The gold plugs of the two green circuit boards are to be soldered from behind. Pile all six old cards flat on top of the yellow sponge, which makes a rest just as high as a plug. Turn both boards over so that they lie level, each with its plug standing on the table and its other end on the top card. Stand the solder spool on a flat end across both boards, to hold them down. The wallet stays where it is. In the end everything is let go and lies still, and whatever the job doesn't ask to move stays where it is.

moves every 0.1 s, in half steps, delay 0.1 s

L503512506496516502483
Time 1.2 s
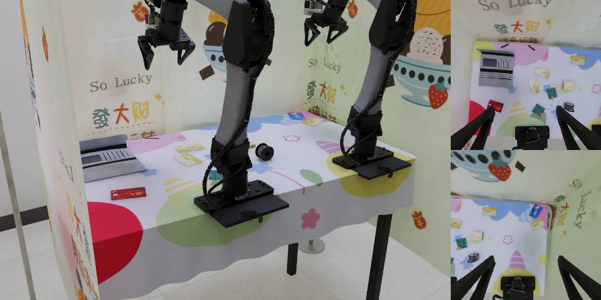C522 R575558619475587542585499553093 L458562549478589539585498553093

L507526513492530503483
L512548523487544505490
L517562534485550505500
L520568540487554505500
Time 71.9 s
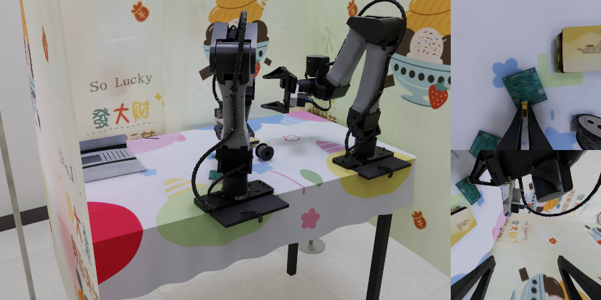C522 R529590586404503471501401489093 L503628552485593534591500541009

R502506502 L500500500500500500494
R502506500 L500470500500500500494
R500508500 L500440498500500500494
R500510500 L500416500
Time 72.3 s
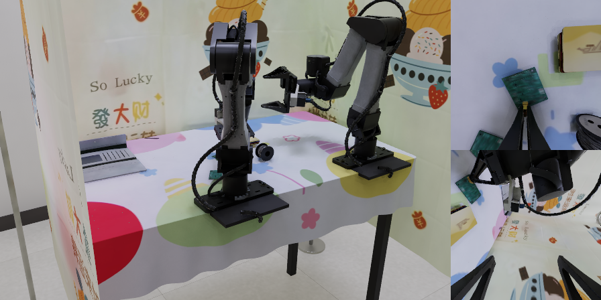C522 R529590586404502471501401489093 L503628552485593533591501541007

R500512500 L503420506497494486494
R502512500 L506442503489488471494
R502512500 L510456501482484460494
R504512500 L521456506481484452494
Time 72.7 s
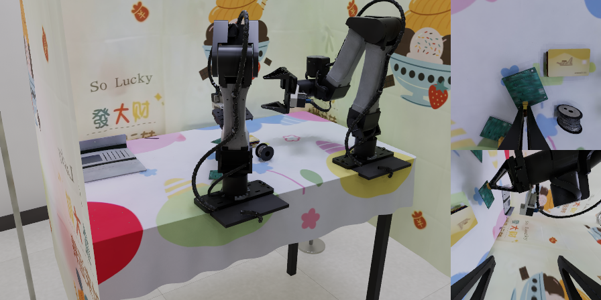C522 R529590586404502472501401489093 L502616555490594533589494545007

R504514500 L533450515483486448494
R504512498 L538448520483484446494
R504510496 L540450522484482444494
R504506496 L542450522484482444494
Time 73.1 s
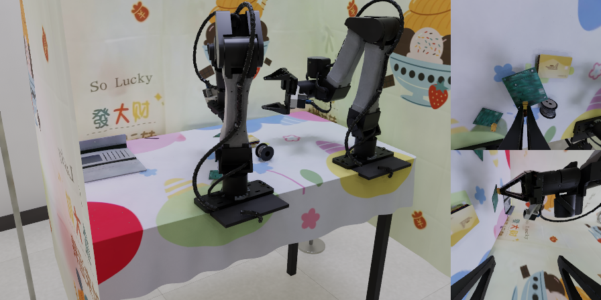C522 R529591587404503473500401489093 L504610559508596525582479553007

R506504497 L542448522484480444494
R504502496 L542446524484480442494
R504500496 L541446526482480442494
R505498494 L541446526482480442494
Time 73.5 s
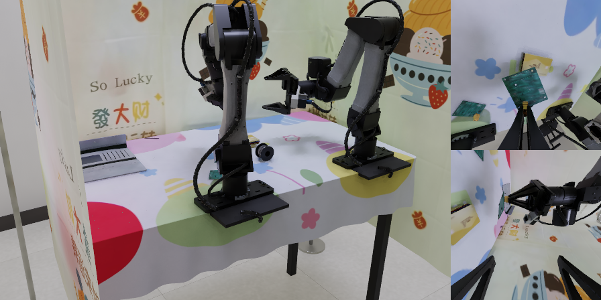C522 R530591587404502473500401489093 L507604565530593520569464563007

R505496494 L543444527482480442494
R503496494 L545442527482478442494
R502496496 L543440527482478440494
R502498496 L543440529482478440494
